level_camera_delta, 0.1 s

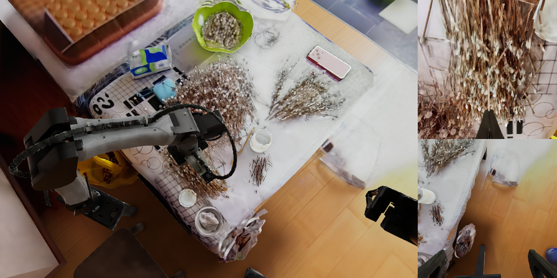R 357 475 34, 22 88 42, 89 -1 -46, 93. L -59 723 209, -1 100 1, -82 0 -58, 1. Camera 786, 0 94 34, 100 0 0

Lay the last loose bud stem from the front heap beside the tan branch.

R500500500 L460491520499483501499
